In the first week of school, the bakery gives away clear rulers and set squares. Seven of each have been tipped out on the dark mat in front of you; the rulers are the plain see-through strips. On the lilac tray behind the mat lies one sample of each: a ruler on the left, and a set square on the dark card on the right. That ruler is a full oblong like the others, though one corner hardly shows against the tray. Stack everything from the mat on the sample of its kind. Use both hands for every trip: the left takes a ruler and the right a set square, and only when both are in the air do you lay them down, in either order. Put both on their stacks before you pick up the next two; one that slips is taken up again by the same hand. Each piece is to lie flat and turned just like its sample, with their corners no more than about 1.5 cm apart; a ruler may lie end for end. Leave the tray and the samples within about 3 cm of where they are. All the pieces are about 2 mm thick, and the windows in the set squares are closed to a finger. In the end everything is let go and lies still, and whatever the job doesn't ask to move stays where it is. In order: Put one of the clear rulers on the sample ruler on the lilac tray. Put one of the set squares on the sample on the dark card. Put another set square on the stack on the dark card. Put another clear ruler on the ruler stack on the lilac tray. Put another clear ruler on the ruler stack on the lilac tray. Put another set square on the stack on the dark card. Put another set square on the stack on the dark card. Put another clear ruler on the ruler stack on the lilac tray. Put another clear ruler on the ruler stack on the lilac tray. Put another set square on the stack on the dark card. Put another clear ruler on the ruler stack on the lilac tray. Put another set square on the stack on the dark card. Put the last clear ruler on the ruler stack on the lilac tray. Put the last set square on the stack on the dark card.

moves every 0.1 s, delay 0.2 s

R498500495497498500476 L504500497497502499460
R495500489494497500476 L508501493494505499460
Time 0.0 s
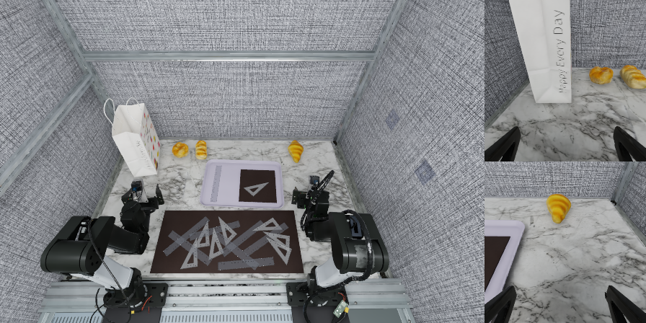C550 R569702377508539592600497493093 L401690372478511597597509521093

R485499467483490500487 L524500479481514497470
R476498448474484501500 L539504467468523496489
R466504426461478499500 L556513453452532499494
R460516412450474497500 L567531443437539502500
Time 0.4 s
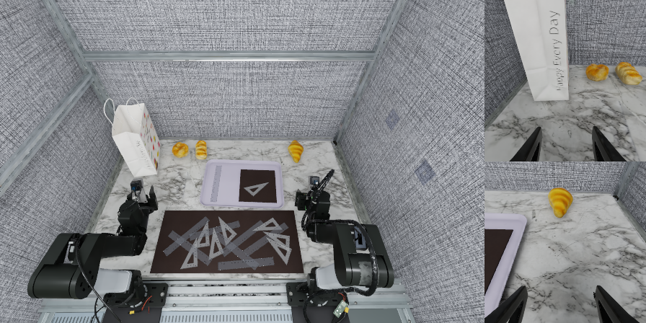C550 R567700372505545589600496497070 L404686369483515597598509516047

R457527399440472493500 L576546428424543510500
R454530385435470490500 L581546412418548516500
R455526376434469485500 L582539400419550523500
R461520371436470481500 L578534394421550529500
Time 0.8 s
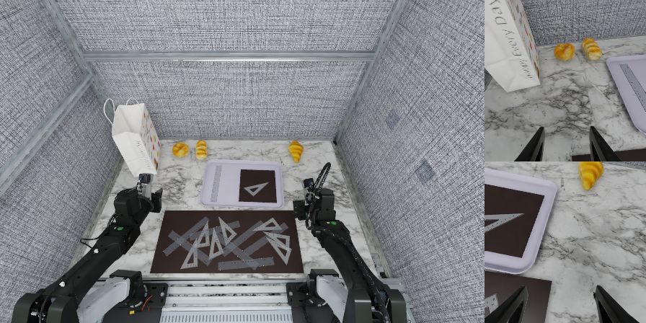C550 R558697355491571570598495518070 L419685364508547588599509486044

R476523384445476479500 L559544400432543531500
R492527401455484477500 L535551412446533530500
R506521433469494482500 L504549436465517522500
R509511460482500488500 L488538462481506514500
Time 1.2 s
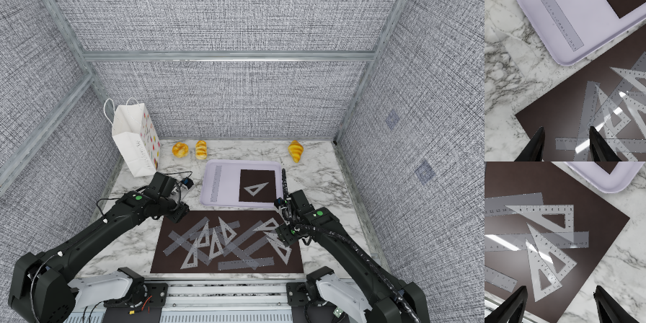C550 R540702325488597520583499555070 L447693344523590536578505437044

R511504479491504493500 L488522482492502507500
R509502486494504495500 L491516488495501505500
R508502487494503496500 L494509494497501503500
R508502488494502496500 L495506495497501502500
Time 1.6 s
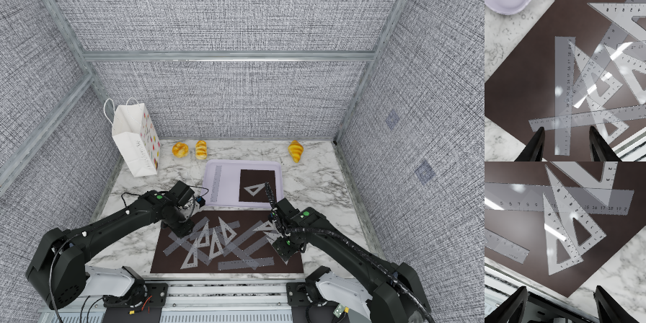C550 R540705314497600504581500559070 L447704333513598514571501429044

R508502488494501496500 L495505494497501503500
R508502488495501496500 L495505493497501503500
R506501490496501497500 L494505493497501503500
R504501493497500498500 L494505493497501503500
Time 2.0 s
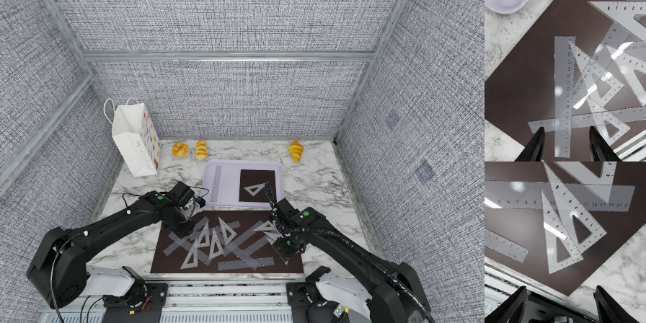C550 R541706314498600502582500558070 L447705333513598514571501429044

R503501495 L495504494497501503500
R501501497 L496503495497501502500
L496502496
L497501497
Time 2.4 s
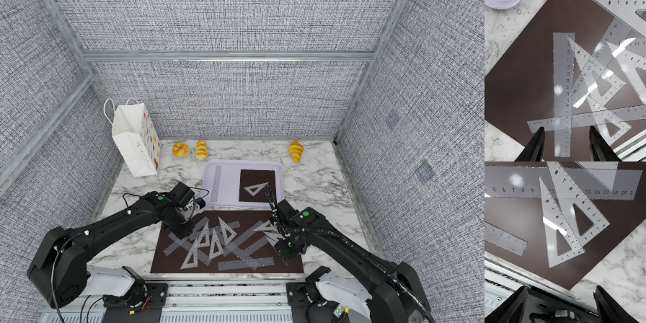C550 R542706312500600499582500557070 L447706332512598513570500429044

L498500498
hold
hold
hold
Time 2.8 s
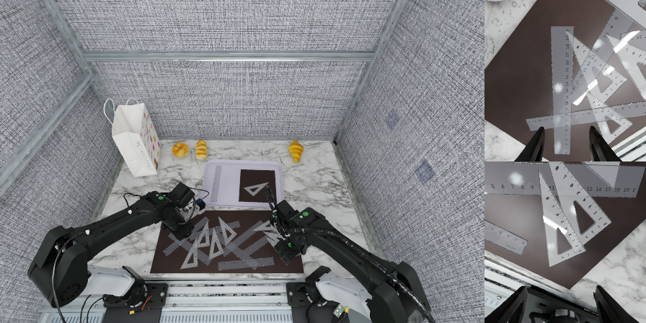C550 R542706311501600499582500557070 L446706331511599511569500428044

hold
R499504504 L500505502
R499509506 L500510504
R499520510 L501519507
R498528513 L503525510
R497529513 L504525510503500499500
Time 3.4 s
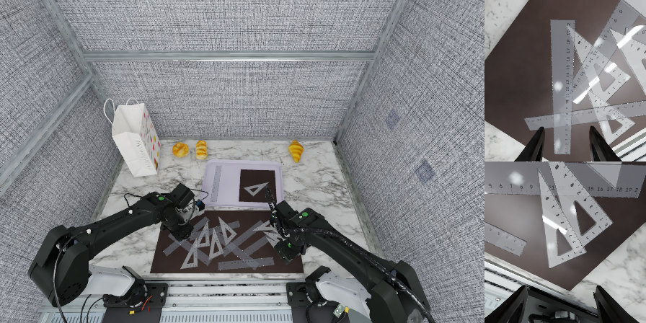C550 R542708311501600498582500557070 L445708331510599509570500428044

R496525512503500502500 L505521510504500498500
R495516512504500503500 L506512510505500497500
R496509511504500503500 L506506510505500497500
R496504509503500502500 L506502509504500498500
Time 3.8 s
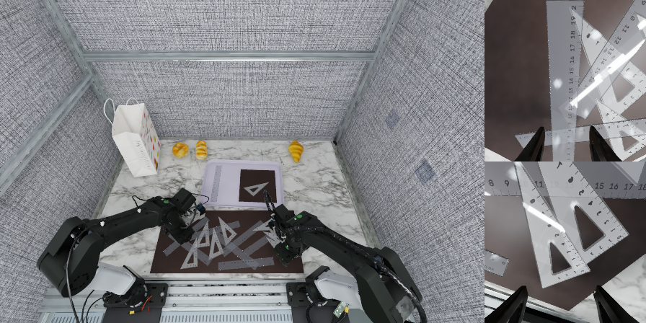C550 R543717312503600496582500557070 L445716331509599508570499428044

R497502506 L505501508503500498500
R498502504 L504500506
R500502503 L503500505
R500501503 L503500505
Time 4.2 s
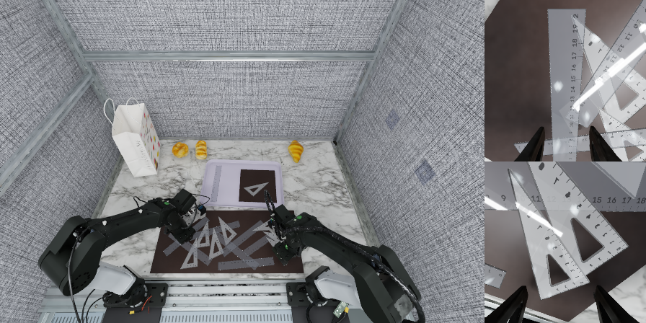C550 R542718314501600499582500557070 L445717332510599510570500428044

R500501502 L503500504
L502500504
L501500502
hold
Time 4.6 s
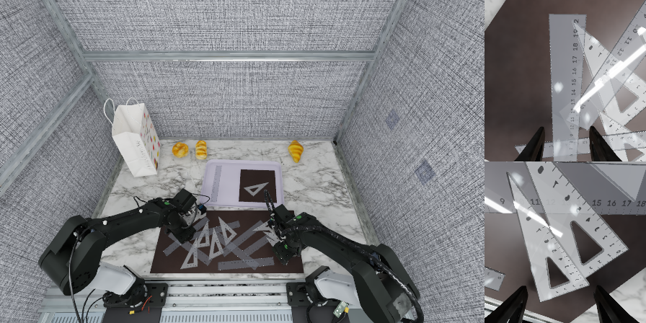C550 R542718314501600499582500557070 L446718333511599511570500428044

hold
hold
hold
R500503501 L500504500
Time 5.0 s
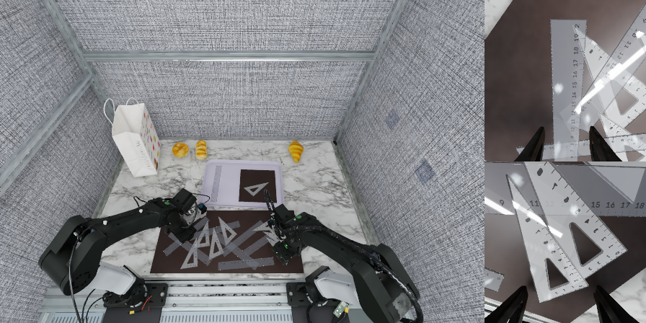C550 R542718314501600499582500557070 L446717333511599512570501428044

R500506501 L500509501
R500507500 L500511501
R500507500 L500511501
R500504501 L501506501
R500504499 L501505501
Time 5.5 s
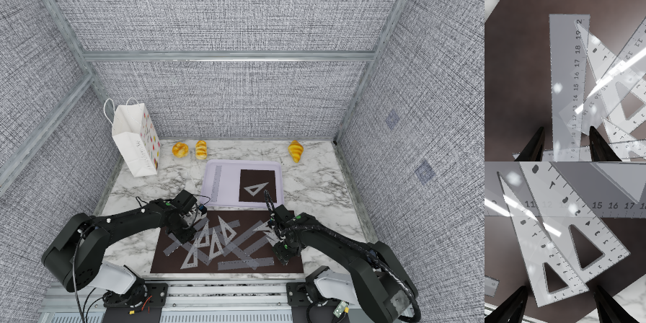C550 R542720314501600499582500557070 L446720333511599511570500428044

R501504499500500501473 L501505501501501500473
R501504499500500500473 L501505501501501500473
R501504499500500500486 L499505502501500501486
R501504499500500500489 L498505502501500502491
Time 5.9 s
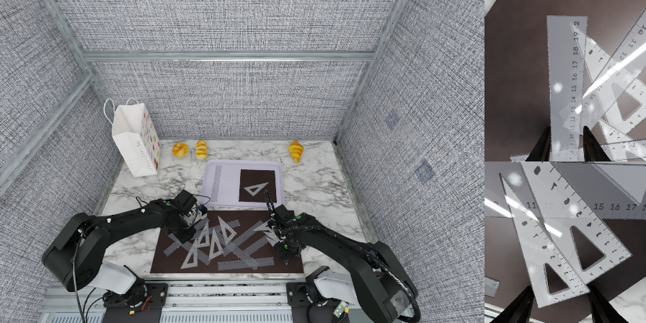C550 R542720314500600499582501557056 L447720333513599510569499428029

R501503499500500500489 L498505502501500502491
R501504499500500500489 L498505502501500502491
R501498499 L498499502
R501491499 L498493502
R501474499 L498476503
R500457501500501500490 L498459504
R495456513500511500490 L504457518502493501490
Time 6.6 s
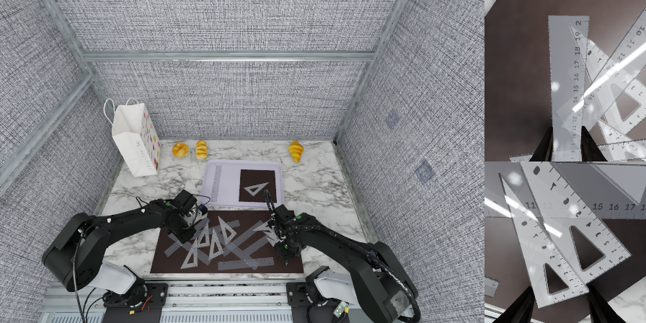C550 R542719314500600498582501557054 L447720333512599510569499428027

R492465519499522499490 L508463529502487501490
R488483531495541498490 L513480549501476501490
R482492542495555499490 L517492564499467502490
R476494555496566500490 L521496578500461502490
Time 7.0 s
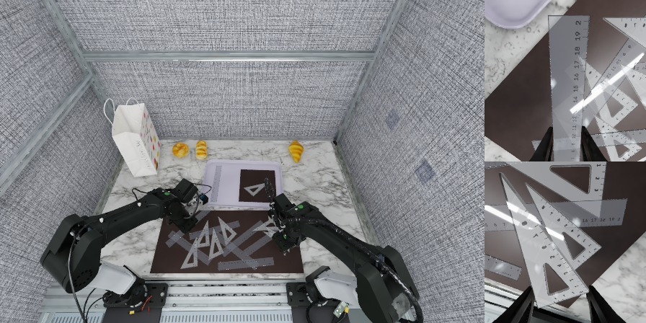C550 R539708320499600500588501548054 L450709341512598515573501432027

R472494561499572501490 L523493584502458502490
R470493564500575502490 L522491578503459501490
R469493563500576503490 L518490570503460502490
R469493561500577504490 L508492544501469502490
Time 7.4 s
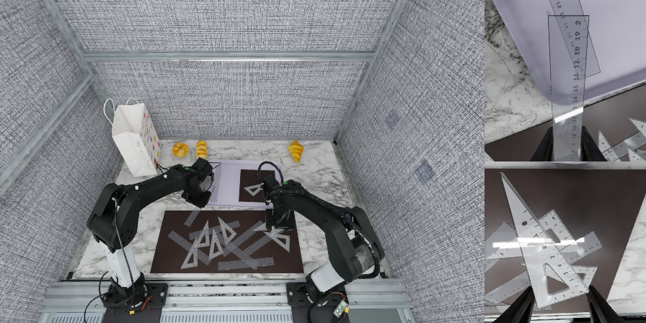C550 R533709337501600494600498491054 L458710367505598518592503461027

R470493560499577504490 L501493524499477503490
R474494551498571504490 L494493504498486503490
R478494543497564503490 L494492499498491503490
R487495524497546502490 L495493497499495502490
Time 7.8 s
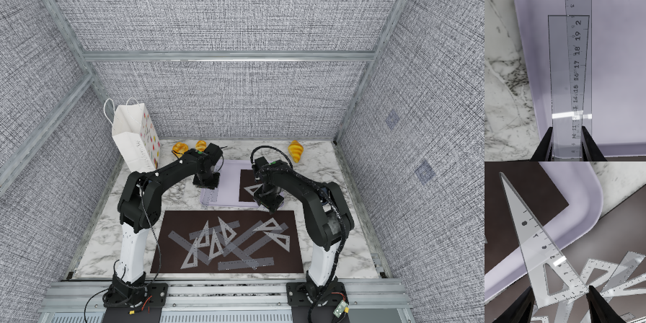C550 R523709359495600498569502428054 L463710383499598521599503487027

R492494512497531502490 L496493499499496502490
R498494501497518501490 L497493500500497501490
R499494500498511501490 L497493500
R499495500498507500490 L498494500
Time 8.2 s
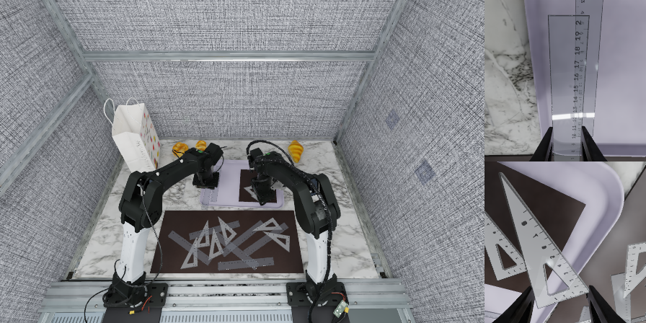C550 R519709368492600499533502406054 L462710383497598520599504491027

R499495500499505500490 L498495500
R499495500499504500490 L499496501
R499495500499503500490 L500497501
R498495500 L500498501
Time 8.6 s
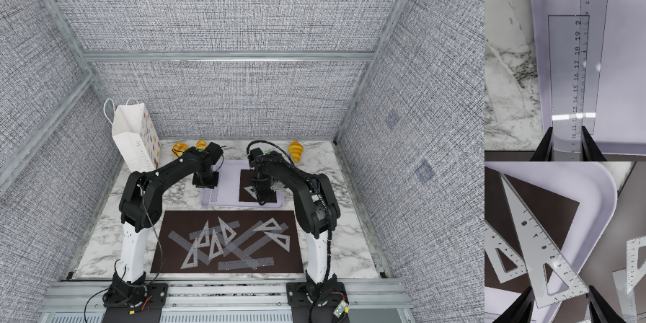C550 R519709368492600499528501404054 L462709383496598519600505493027

R499497500 L501498501
hold
hold
hold
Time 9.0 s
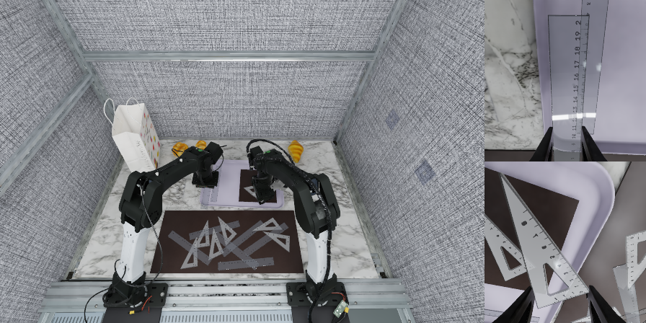C550 R519707368492600499525501403054 L462709383496598519600506493027

hold
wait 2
R497500506 L503499505
R494500511 L506499510
R486501528 L514502526
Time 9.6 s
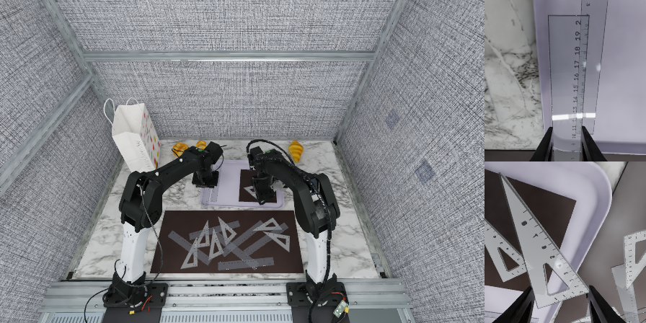C550 R519708368492600498525500403054 L462709383496598520600505493027

R480502541500501500490 L519510537
R481508540 L516521533496501502490
R487515528 L509528520494501503490
R496517508497501499490 L500528502493501504490
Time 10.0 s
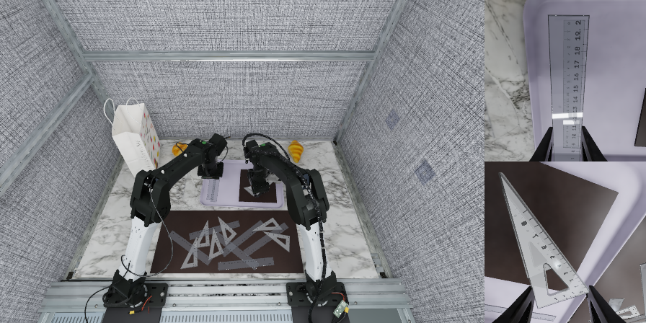C550 R513708379491600501525503403054 L468706395499597525600503494027

R500516500 L497525496495501503490
R501511498 L497520494496501502490
R501511498 L498519495497501501490
R500510499 L500514498
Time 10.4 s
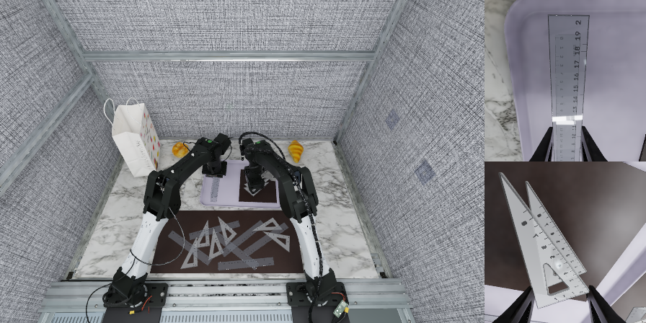C550 R511713384492600499524501403054 L469712398497598521600505494027

R500509499 L500514499
R500508500 L500513499
R500509499 L500514498
R500508499 L499513498
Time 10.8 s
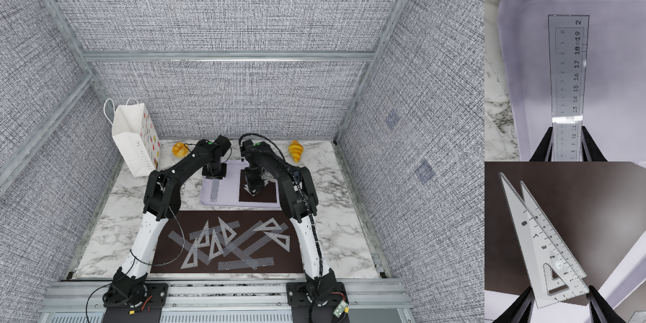C550 R511714384492600499524501403054 L469714398496598520600505494027

R501508498 L499512498
R501507499 L500510498
R501507498 L500509498
R500506498 L500510498
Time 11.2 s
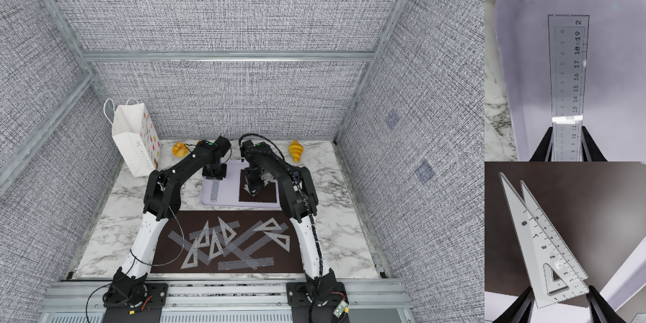C550 R511715384492600499524501403054 L469715398496598520600505494027

R501506499 L500509498
R501505499 L500509497
R500503500 L500508497
L500505498
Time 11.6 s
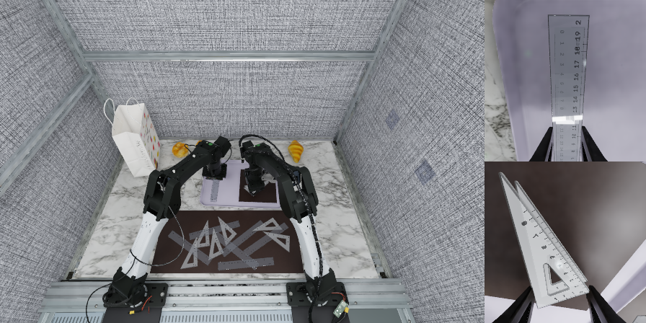C550 R511716384492600499524501403054 L469716398496598520600505494027

L501502500
hold
hold
hold
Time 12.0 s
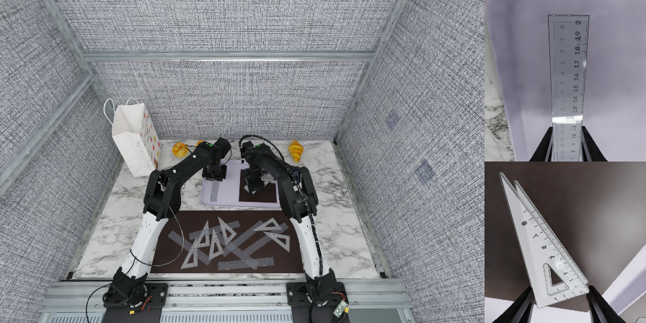C550 R511716384492600499524501403054 L469717397496598520600506493027

hold
hold
hold
hold
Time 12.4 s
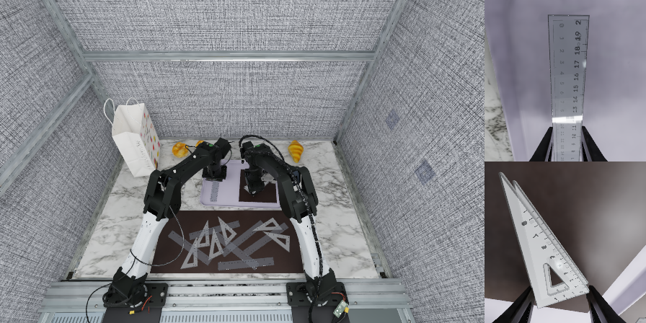C550 R511717384492600499524501403054 L469718397496598519600506493027

R501500499499500500516 L500499500500500500518
R501500499499500500516 L500499500500500500518
R500499499500500500512 L500499500501500500513
R500499499
hold
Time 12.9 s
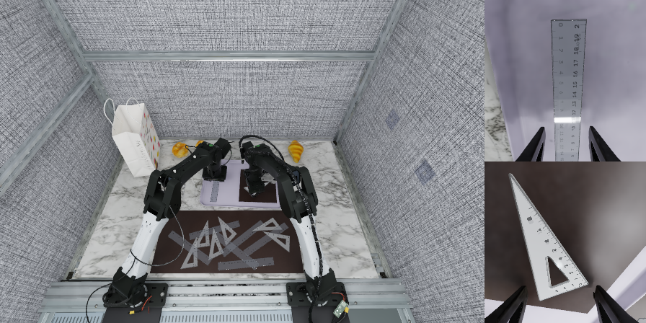C550 R511717384492600499524501403069 L469718397496598519600505493043

hold
R500492501 L499493499
R500486501 L500486500
R500468500 L500467500
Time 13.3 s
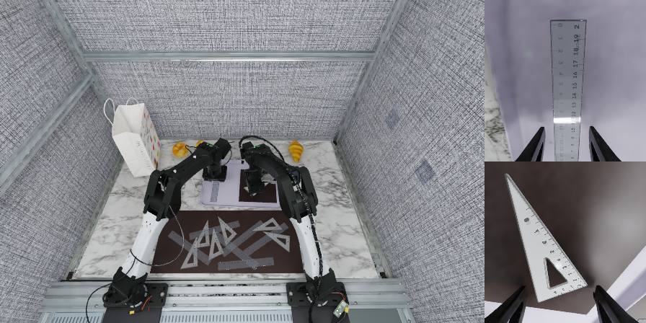C550 R511717383492600498524500403069 L469718397496598519600505493043

R499451501501498500500 L500449499501499500500
R504451492501488500500 L494451485501493500500
R512460479500478499500 L485467465498487501500
R524476458499459497500 L473486436497477502500
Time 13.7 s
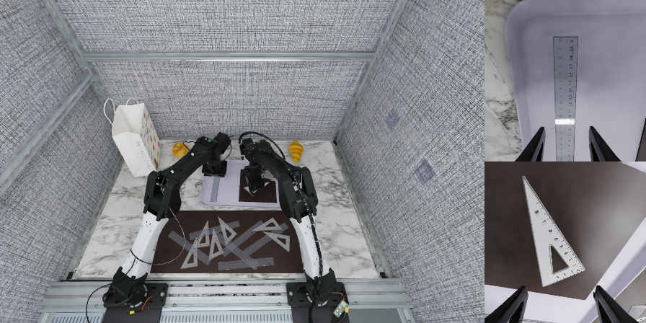C550 R511710384492600499525501403069 L470708399498597523600503493043

R529480448501444498500 L470482428503469500500
R531480445504433500500 L472476426510463498500
R530481452508428502500 L477475432515460497500
R529485456510425503500 L475482434515458497500
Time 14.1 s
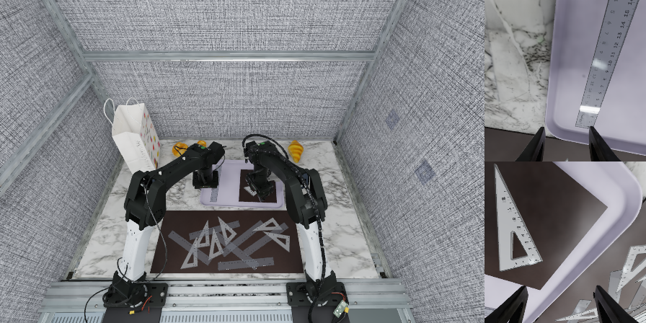C550 R518706369496599489557493418069 L459707376489599511599509513043

R530488457510423503500 L472489431513456499500
R529490458510422503500 L469493429511455500500
R529491458510422503500 L468495427511455501500
R529494458509422503500 L470506435509459501500
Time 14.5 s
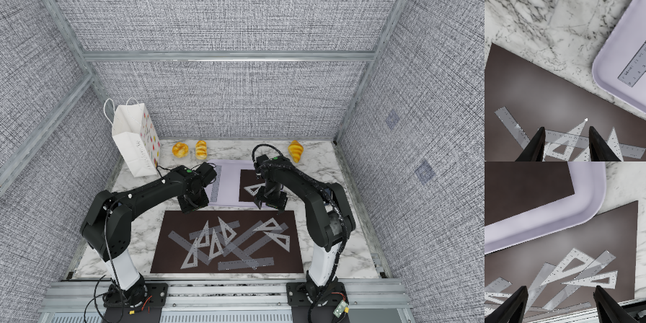C550 R528704349500599489596497473069 L451703350485598516588506548043

R529496457509422503500 L471518443507463502500
R524508465508431503500 L478529464505473503500
R520520472507441503500 L486534482504481503500
R511530488505459502500 L495529498505489501500
